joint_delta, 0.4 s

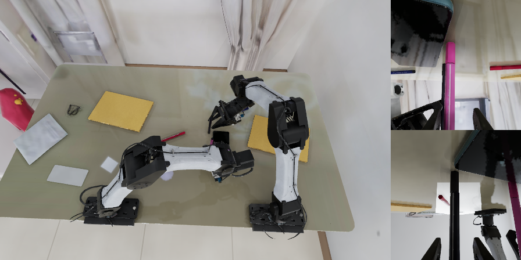R joints 17 127 97 -65 -49 84, 348 -65 89, -27 71 -65, -93 -36 0, 36. L joints -73 124 93 -56 -49 93, 243 -55 87, 74 19 -65, -25 97 0, 36. Camera -127 -1 869, 49 1 -87, 4 -100 1

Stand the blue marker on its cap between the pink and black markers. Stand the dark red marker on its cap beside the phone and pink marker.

R450519574380540420499 L452493541389523379499
